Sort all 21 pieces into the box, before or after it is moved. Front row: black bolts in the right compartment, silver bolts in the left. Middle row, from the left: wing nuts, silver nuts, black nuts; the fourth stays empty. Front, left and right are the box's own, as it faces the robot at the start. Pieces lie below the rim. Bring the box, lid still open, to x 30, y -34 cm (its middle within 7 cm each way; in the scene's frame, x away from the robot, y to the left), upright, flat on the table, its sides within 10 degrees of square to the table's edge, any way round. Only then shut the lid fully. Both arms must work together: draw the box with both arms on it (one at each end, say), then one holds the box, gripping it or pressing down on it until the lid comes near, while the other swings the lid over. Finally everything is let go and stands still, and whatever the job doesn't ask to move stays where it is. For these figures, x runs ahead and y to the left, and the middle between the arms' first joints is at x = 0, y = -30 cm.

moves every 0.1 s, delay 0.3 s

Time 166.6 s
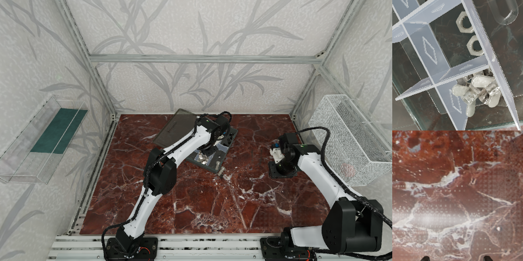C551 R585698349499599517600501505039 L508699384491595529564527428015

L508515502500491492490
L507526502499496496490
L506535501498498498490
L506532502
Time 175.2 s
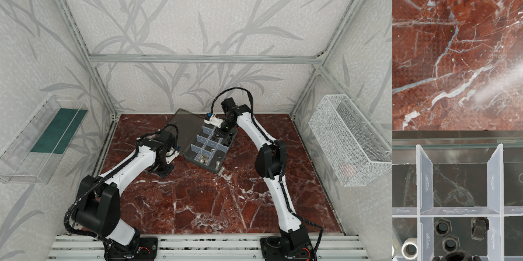C551 R525706413461590520546501589024 L461699355498599517579512440039

R501489503
R501492502
R500494502
R500496501
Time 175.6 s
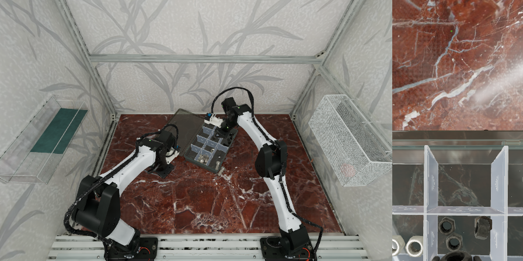C551 R525705412459589519545501589024 L461699355498599517579512440039

R500496501
R500498500
hold
hold
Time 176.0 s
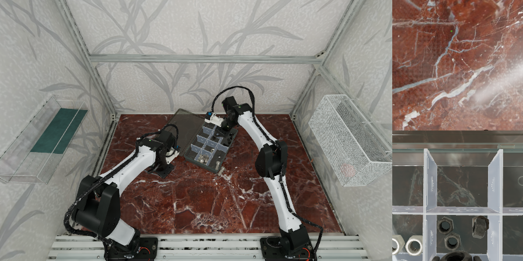C551 R525703413459589519545501589024 L461699355498599517579512440039

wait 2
R497508503
R494517506501501501490
R491528507
R490535507
R490530508
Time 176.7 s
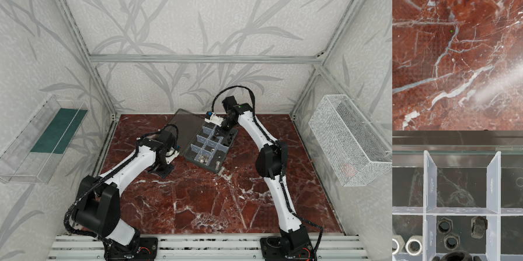C551 R525703413459589520545500589024 L461699355498599517579512440039

R490529507
R490531504
R491534500496500499490
R492532499496500498490
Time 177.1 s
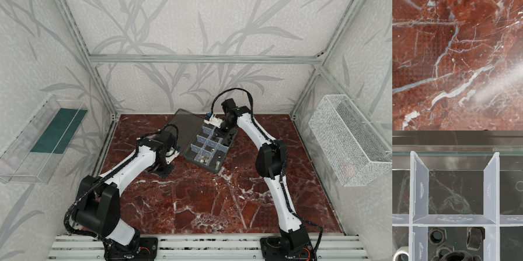C551 R524707416458588523545498589024 L461699355498599517579512440039

R492533497495500498490
R493530497495500498514
R493528498496500498506
R496513495497500499500
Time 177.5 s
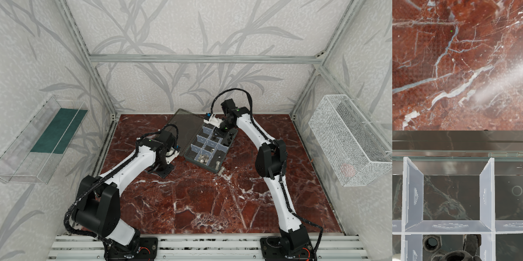C551 R524708417457587524545498589024 L461699355498599517579512440039

R499499493
R507479487499501499500
R514460480500502500500
R515456464502504500500
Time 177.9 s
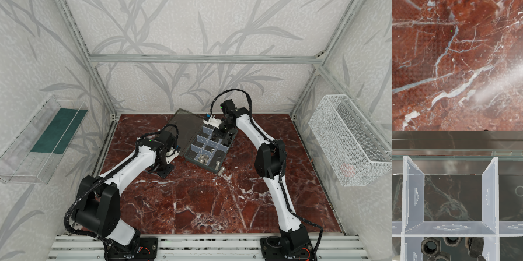C551 R523709416457587524545498589030 L461699355498599517579512440039

R513458454504507501500
R512476435502510500540
R507491425501511499540
R503502421500511498525
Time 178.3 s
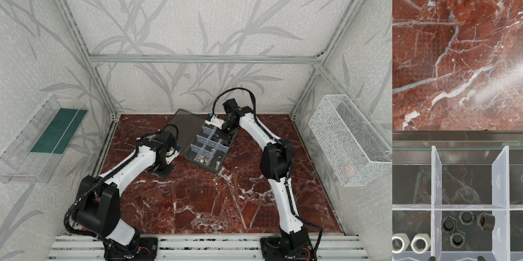C551 R527701408458588522546500589030 L461699355498599517579512440039

R503503425501511498500
R502511449502510499500
R503521468502509499500
R502532490501508498500
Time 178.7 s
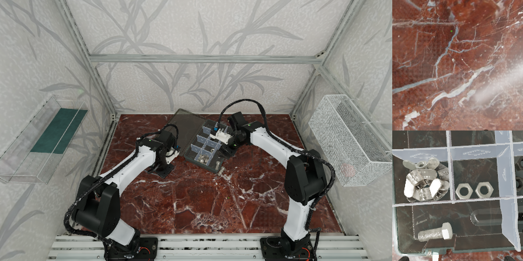C551 R530697379462590522552501585071 L461699355498599517579512440039

R502539498499506497500
R501527503499504497500
R500519504500502498500
R500516502499502498500
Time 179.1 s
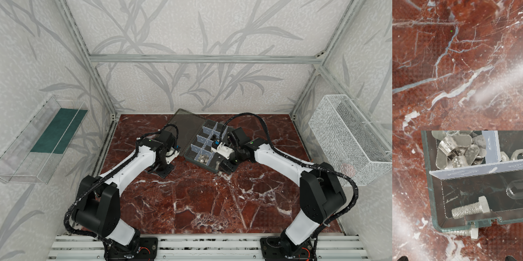C551 R531702366464590524557501582072 L461699355498599517579512440039

R501515500499501497500
R502515499498501497500
R502516498497501497500
R502514497497501497500
